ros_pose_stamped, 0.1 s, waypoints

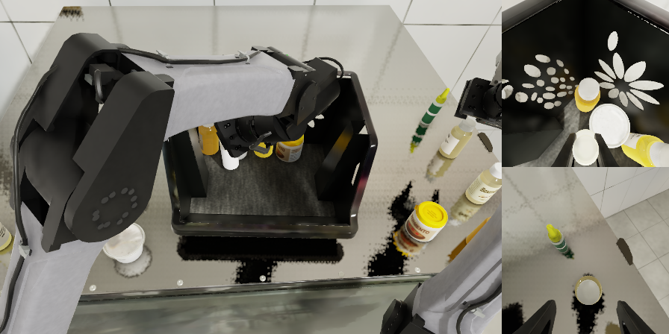R 382 -518 125, 55 -32 -77, -50 -87 0, 58. L 386 -34 114, 63 39 -67, 57 -82 5, 19. Camera -74 3 556, 63 -12 -76, -12 -99 5
right_pose: {position: {x: 0.3824, y: -0.5176, z: 0.1249}, orientation: {x: 0.909, y: -0.243, z: 0.328, w: 0.087}}
right_gripper: {position: 0.0582}
left_pose: {position: {x: 0.3859, y: -0.0341, z: 0.1140}, orientation: {x: -0.869, y: -0.281, z: -0.396, w: 0.098}}
left_gripper: {position: 0.0186}

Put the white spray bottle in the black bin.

right_pose: {position: {x: 0.3824, y: -0.5177, z: 0.1249}, orientation: {x: 0.909, y: -0.241, z: 0.328, w: 0.088}}
right_gripper: {position: 0.0589}
left_pose: {position: {x: 0.3836, y: -0.0236, z: 0.1165}, orientation: {x: -0.866, y: -0.274, z: -0.399, w: 0.125}}
left_gripper: {position: 0.0000}
